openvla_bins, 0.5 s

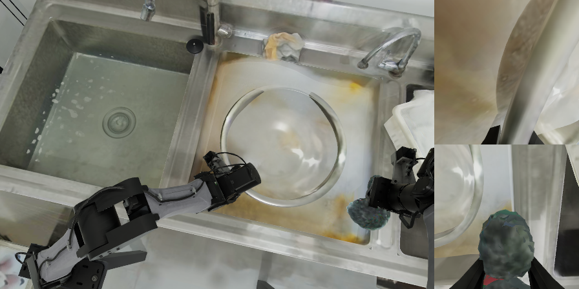R 400 128 744, 5 15 99, 96 28 -9, 49. L 73 108 913, 36 -4 93, 67 -68 -29, 19. Camera 896, 0 -31 -95

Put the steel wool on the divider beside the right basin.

159 157 128 129 126 106 23 127 128 128 128 128 128 0
